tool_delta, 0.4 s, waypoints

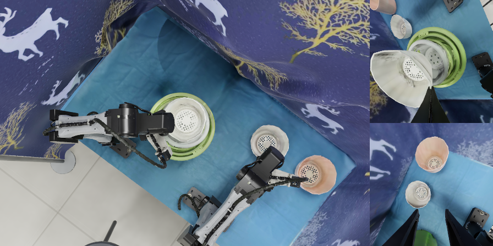R 284 1452 -12, 48 88 6, -19 17 -97, 50. L -66 1383 132, 38 92 6, -86 38 -33, 1. Camera 1690, 0 99 10, 100 0 0

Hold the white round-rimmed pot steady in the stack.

R501499501500500501499 L502496503500500497499
